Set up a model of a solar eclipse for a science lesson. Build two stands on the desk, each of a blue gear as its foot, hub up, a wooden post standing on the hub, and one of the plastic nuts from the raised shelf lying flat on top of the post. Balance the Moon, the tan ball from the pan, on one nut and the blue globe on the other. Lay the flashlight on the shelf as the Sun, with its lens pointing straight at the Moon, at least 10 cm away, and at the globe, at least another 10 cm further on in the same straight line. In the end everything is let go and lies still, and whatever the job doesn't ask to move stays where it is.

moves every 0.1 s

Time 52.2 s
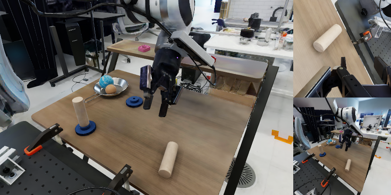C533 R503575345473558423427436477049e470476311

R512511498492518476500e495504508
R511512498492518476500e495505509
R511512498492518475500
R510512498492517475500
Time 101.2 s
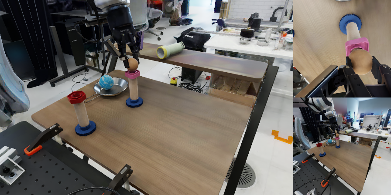C533 R486564396521594473578500562033e425443320

R500505498
R500504498
R499504499
R499504499
R499503499
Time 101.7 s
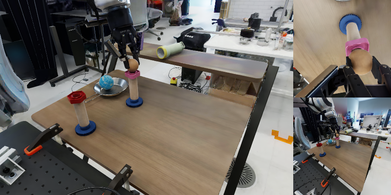C533 R486564395521594473578500562033e425443320

R499503499
R499501499
hold
hold
hold
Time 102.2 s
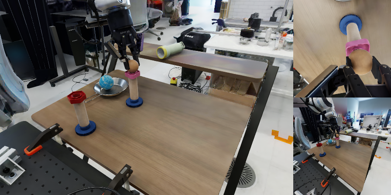C533 R486565395521594473578500562033e425443320

R499500499500500500539
R499500499500500500539
R499500499500500500539
R499499499500500500530
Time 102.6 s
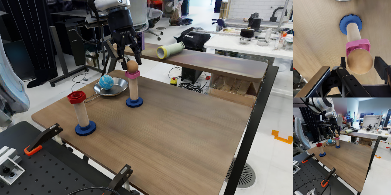C533 R486565395521594473578500562055e425443320

R500499499500500500521
R500499499500500500512
R498482501
R497465503
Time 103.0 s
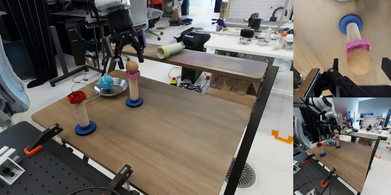C533 R486564396521594474578500562071e425443320

R494453505502500501505
R492446505502500502505
R483463512503500503500
R475483517503500505500
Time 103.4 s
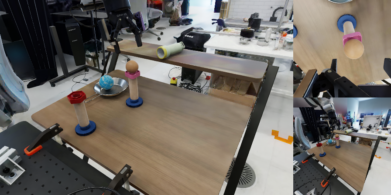C533 R484552399521595478578497562077e423438316

R467506523503500506500
R464520526504500507500
R465526530505501507500
R475523525504501506500
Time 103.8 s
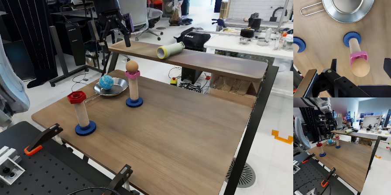C533 R474556405516597482578499563077e422439316

R477524526505501506500
R476524529506501506500
R472526534508501507500
R477521529506501506500
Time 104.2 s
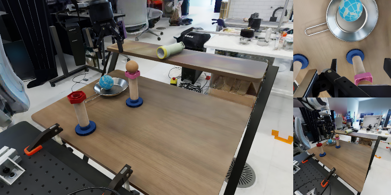C533 R466562411512599488578499563077e422441319

R477523529507501507500
R479523528507501507500
R479523529508501508500
R484520524506501507500
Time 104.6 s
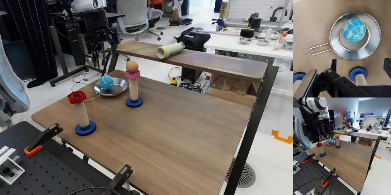C533 R459568417507600495578498562077e422444322

R490521519505500506500
R495520515504500505500
R497519513503500504500
R498518511502499504500
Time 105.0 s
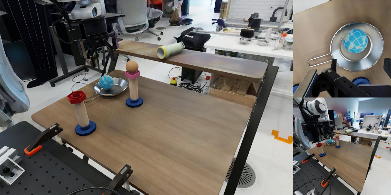C533 R456573419504600498579498561077e422446323

R498515510502499504500
R499514510502499504500
R499512510502499504500
R499512510502498504500
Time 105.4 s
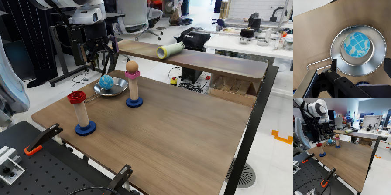C533 R456577420503600499580498561077e423448325

R499512510502498503500
R500509509501498503500
R500507509501498503500
R501504508501498503500
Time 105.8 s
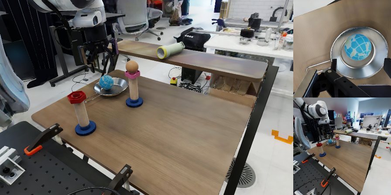C533 R455578420503600500579498561077e423449325

R501503509501498503500
R501503508501499503500
R501503508501499503500
R501503507
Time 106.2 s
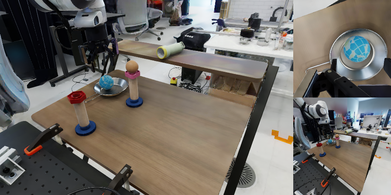C533 R455579422501600501579498561077e423449326

R501503505
R500502502
hold
hold
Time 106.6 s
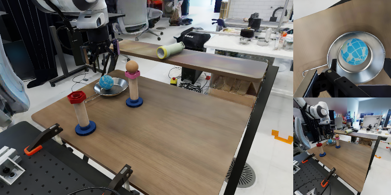C533 R456580423500600501579499562077e424451327

R499498498
R499498498
R500499498
R500499498
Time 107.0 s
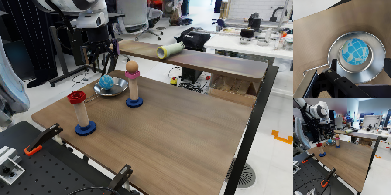C533 R455580423500600501579499562077e424451327

R500499498
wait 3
R500514499
R500529499
R501539499
R501544501
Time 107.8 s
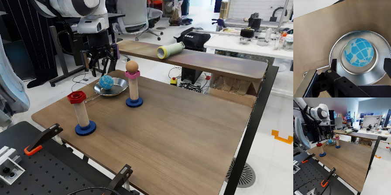C533 R455585421500600499579501562077e424453328

R502543505
R502530507
R502518509
R502509510
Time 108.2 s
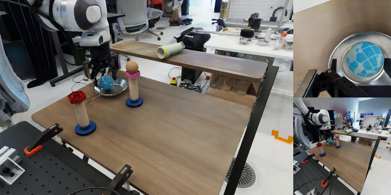C533 R455594420500600498579501561077e425458331

R502503509
R501502509
R501503506
R500504503501499500460
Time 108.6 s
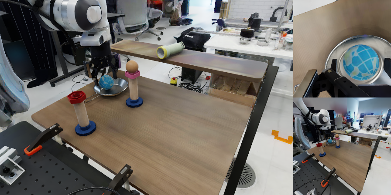C533 R455594422500600500579500561075e425459331

R500504501500499500460
R500503500500500500460
R500501500500500500460
R500500500500500500460
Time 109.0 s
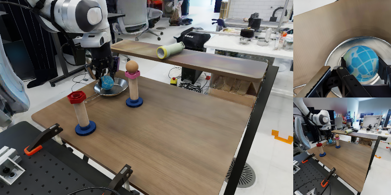C533 R455595423500600500579500562049e425459332

R500500500500500500460
R500483500500500500460
R500466500500500499460
R499457492498500499490
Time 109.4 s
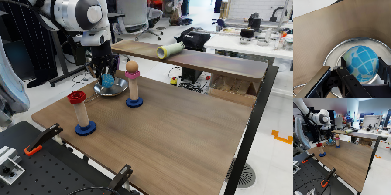C533 R456592424500600502579499562049e425458331

R498451482496500498490
R496454466494500497490
R495460451493500496490
R494465440493500495490
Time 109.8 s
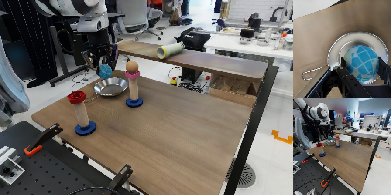C533 R455581421501600500578499562049e424451327

R495473447493500495490
R494474445493501495490
R494473443493502495490
R494471438493502494490
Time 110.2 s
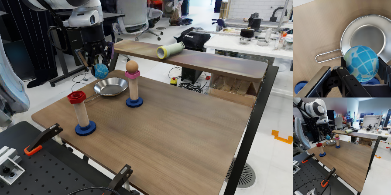C533 R454576411503600496577500563049e421443321

R495474447494502495490
R494472446494502494490
R494472443493502494490
R494470438493502494490
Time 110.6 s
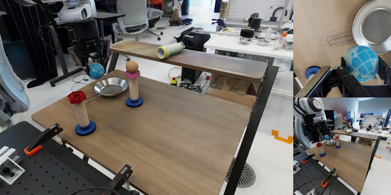C533 R453571400506599492577500564049e419436314

R495475448494503495490
R494473447494503494490
R495472445493503494490
R494471440493502493490
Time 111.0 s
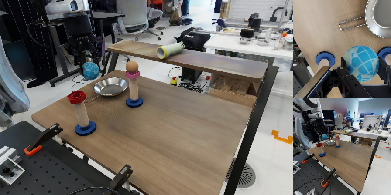C533 R452566389510599487577501563049e417430307

R495475450494502494490
R494474448494502494490
R494474445493502493490
R495474443493502493490
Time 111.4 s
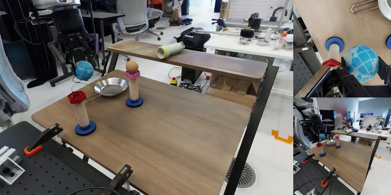C533 R451561379514597482577501563049e415425299

R496477451494502494490
R496483454495502494490
R497488457495502494490
R497493460495502494490
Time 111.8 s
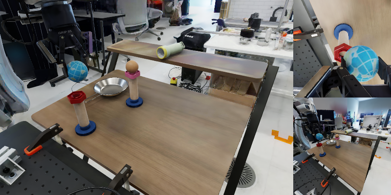C533 R450557370517596477577502563049e414422293

R498499466496502495490
R499502473497502495490
R500504478498502496490
R501504482499502496490
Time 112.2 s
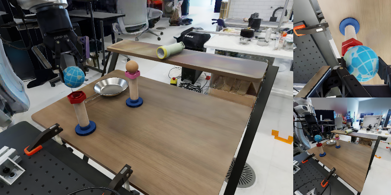C533 R449559365518595474578502563049e414422291

R502505485500502496490
R502506487500502496490
R502508487500501496490
R502507489500501496490
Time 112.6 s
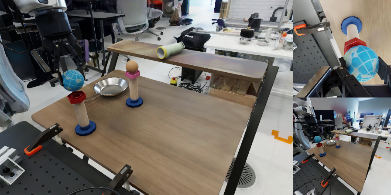C533 R449561363518595474578502563049e414422291

R503505490500501496490
R503502491500502496490
R503500492500502496490
R503500492500501496490
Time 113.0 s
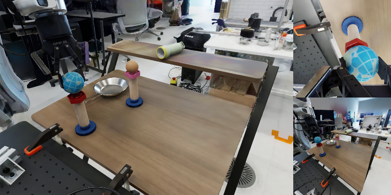C533 R449562363519594473578502563049e414422292

R503500492500501497490
R502500493
R501499495
R500498497
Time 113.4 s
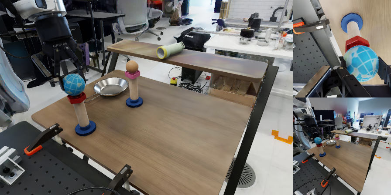C533 R450563361521594473579500562049e414422292

R499497498
R499496499
R499497499
R500498500
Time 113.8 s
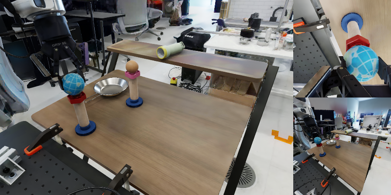C533 R449562361521594473579500562049e414422291

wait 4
R500503500
R501505501
R501505501
R501506502
R501506502
R501507502
R501507502
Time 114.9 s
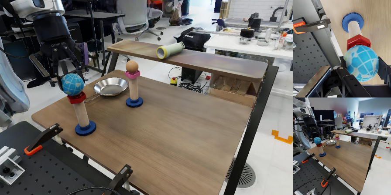C533 R449562360521594474579500562049e414422291

R501507503
R502506503
R502506503
R502506503
R502506503
R502505503
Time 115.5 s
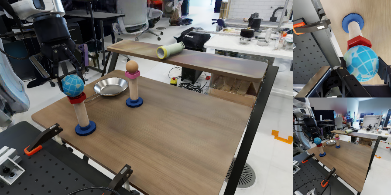C533 R449563360521594474578500562049e414422291

R502503503
R502501503
R502499503
R501499503
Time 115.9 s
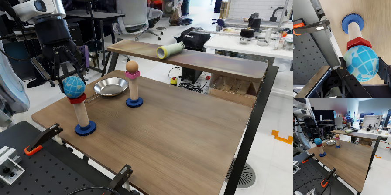C533 R449564361521594473578500562049e414422292

R501499502
hold
hold
hold
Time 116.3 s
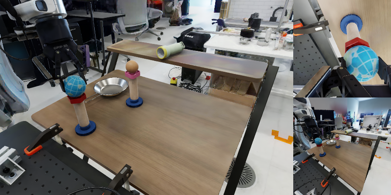C533 R450564361521594474579500562049e414422293

hold
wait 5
R499500499500500500537
R499500499500500500537
R499500499500500500537
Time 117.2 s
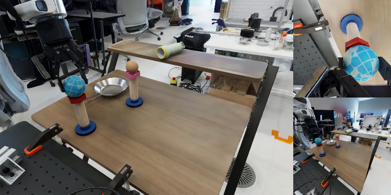C533 R450564361521594474579500562061e414422293

R499500499500500500529
R499500499500500500520
R499500499500500500511
R498487501
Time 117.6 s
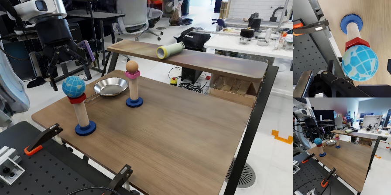C533 R450564361521594473579500562086e414422292

R497474502
R497459503
R496448504
R496439503
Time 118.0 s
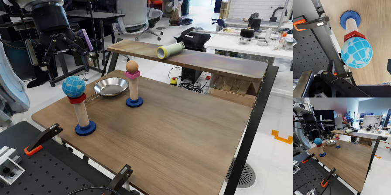C533 R450555362522593472579500561086e413421288

R495434502
R495451500
R495470499
R495488498
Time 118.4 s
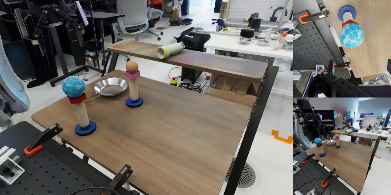C533 R449540363523594473579498561086e413418279

R496498498
R496501499
R496501499
R496501499
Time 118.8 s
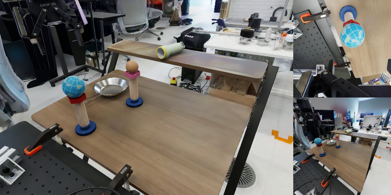C533 R449540363522594473579499562086e413418278

R497501499
hold
hold
hold
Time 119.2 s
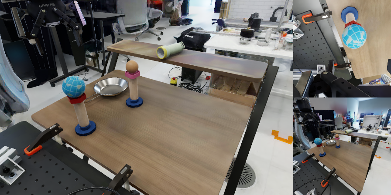C533 R448540363521594473578500562086e413418278

hold
hold
hold
hold
